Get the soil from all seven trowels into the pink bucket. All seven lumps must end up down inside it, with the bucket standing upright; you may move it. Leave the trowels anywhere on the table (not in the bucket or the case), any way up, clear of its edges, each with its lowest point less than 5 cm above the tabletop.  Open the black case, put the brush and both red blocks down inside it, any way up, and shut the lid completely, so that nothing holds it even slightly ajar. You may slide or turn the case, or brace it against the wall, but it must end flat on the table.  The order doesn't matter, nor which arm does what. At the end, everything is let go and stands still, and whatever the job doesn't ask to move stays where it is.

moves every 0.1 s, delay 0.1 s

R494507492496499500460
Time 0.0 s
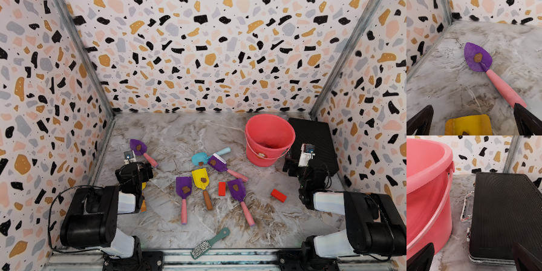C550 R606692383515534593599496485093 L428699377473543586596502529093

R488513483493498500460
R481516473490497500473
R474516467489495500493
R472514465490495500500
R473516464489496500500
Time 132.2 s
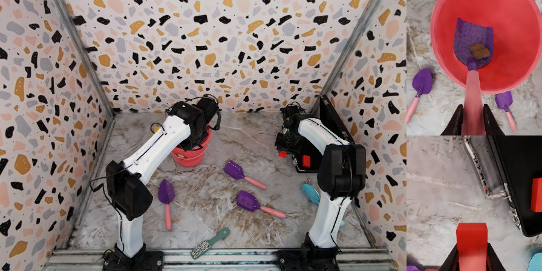C550 R596699394508598518593499462029 L489661379491593536578484560020

R536505517498502500490 L509526514478506474490
R536506516498502500490 L507525512478506474490
R536506515497502500490 L506523513480505475490
R536506515497502501490 L505521513481505477490
R536507516498503501490 L506515511486504481490
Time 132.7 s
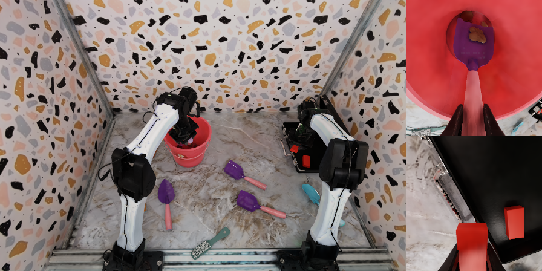C550 R611701402509598517590499457028 L487671388513598516574480564020

R535508516499503501490 L507511509490504485490
R531512516500502500490 L508504500493503489490
R528515516500501500490 L510499496495503491490
R522520513500500500490 L508495493499502495490
R517523511501500500490 L507494493502501498490
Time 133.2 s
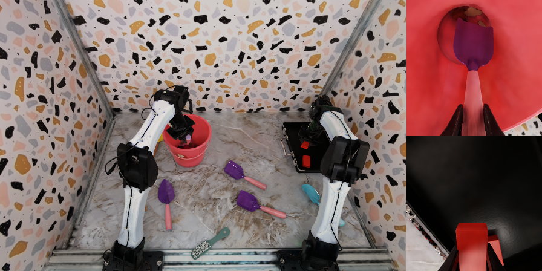C550 R628705410511598518587499451028 L486676394524597508572477566020

R511524507 L507488489507501504490
R509524506 L506477486513500509490
R505525503 L509463480518500512490
R503527500 L508456478521499514490
R501526498498499502490 L504458477520498515490
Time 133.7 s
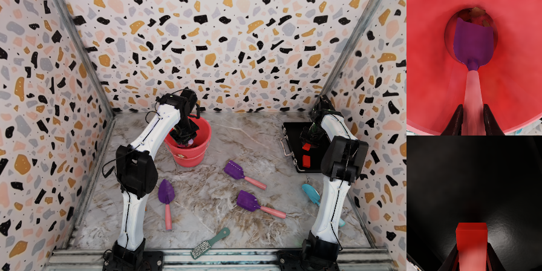C550 R632712412512598519587499451028 L487674388511598515576482562020

R500524497497499502490 L500465477519496517490
R500519497 L499469477518496518490
R499515497 L498471477518496518490
R499511497 L496476483514496513490
R499510497499500501523 L494478484512496511490
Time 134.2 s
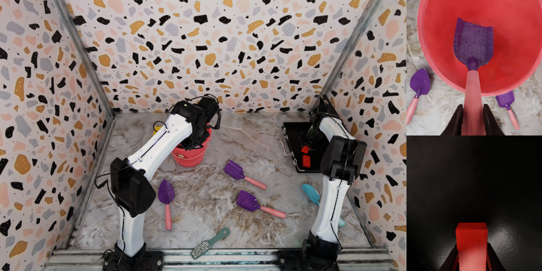C550 R632716412511598517587499451029 L492662378489592537582487556020

R499510497499500501523 L493480486511496509490
R500509497498500501520 L494482484510497509490
R500507498 L495484485507498506490
R500505499 L496485487506498505490
R499503499 L495487488505498504490
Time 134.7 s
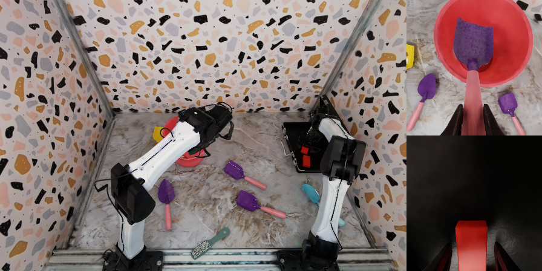C550 R632718411511598516587499451050 L493657375478585548583490555020

R500503499 L495487489505499504490
R500503499 L497486489505499503490
R500503499 L498486488505499502490
R500502499 L497486488505499502490
R500502499 L496486489505499502490
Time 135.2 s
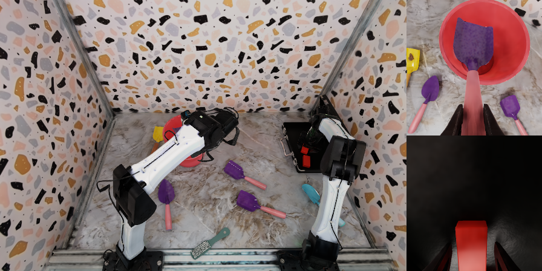C550 R632718411510598517587499451050 L494655372473580553583492555020

R500502499 L494487491504499501490
R500502499 L493489493
R500502499 L493491494
R500502499 L493492494
R500502499 L494493494
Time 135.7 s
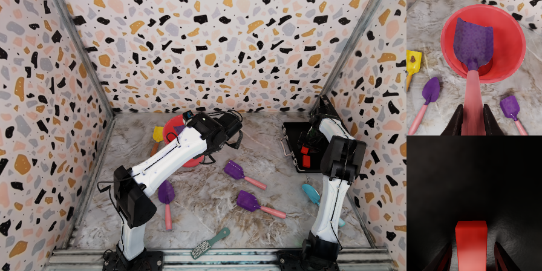C550 R632718411510598517587499451050 L495653371471578555584492554020

R500502499 L495494494
R500502499 L496497496
R500502499 L499501498
R500502499 L500503500
R500502499 L501503501
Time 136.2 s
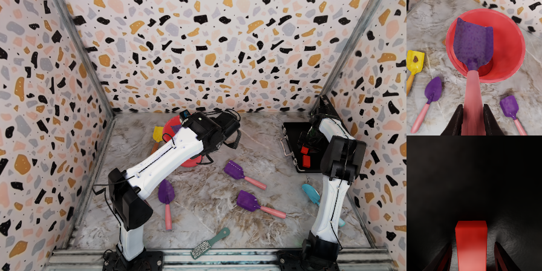C550 R632718411510598517587499451050 L493651369472578556583491555020

R500502499 L501503501
R500502499 L501502501
R500502499 L501502501
R500502499 L501502501
R500502499 L502502501
R500502499 L501502501
R500502499 L501502501
R500502499 L501501501
R500502499 L502501501
R500502499 L502501501
R500502499 L501501501
R501502499
R500502499
R500502499
R500502499
R499493499 L497499504502502498490
R497484499 L492497507505503497490
R493470498 L480496505506504498490
R490456498 L470487502507505497490
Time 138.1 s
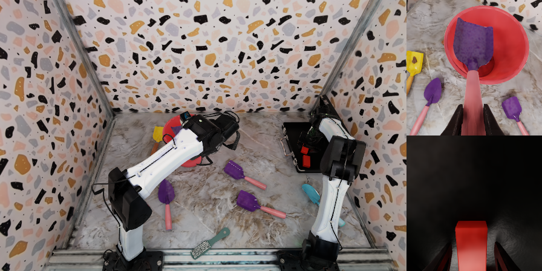C550 R632718411510598516587499451050 L493654370471578556584492554020

R490452500 L472481500508505497490
R484446498503497500500 L470481499508505498490
R479443493503495501500 L469487499507506499490
R482449493503495501500 L476492499505505500490
R478446495509490500500 L473491500505506500490
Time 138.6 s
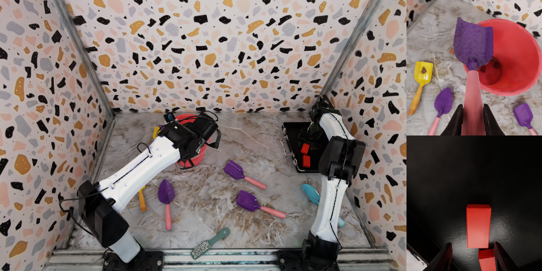C550 R628711410508599512589498454050 L478653369472574561586491551020

R475445497515486500500 L472489501507507499490
R468452489515481500500 L463494499507508500490
R464459486515478501500 L461492500509509500490
R463467485514476502500 L466495502509510500490
R463473483512476502500 L470498504510511500490
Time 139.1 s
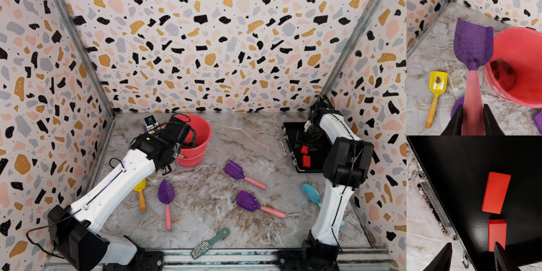C550 R619703401503599516596502471050 L462654367472571564588492547020

R463474483512476502500 L473502505510511501490
R463474482512476503500 L474504505510511501490
R462474480512476503500 L476505507511511501490
R463475480512476503500 L477505508512512501490
R462476479512476504500 L478507508513512502490
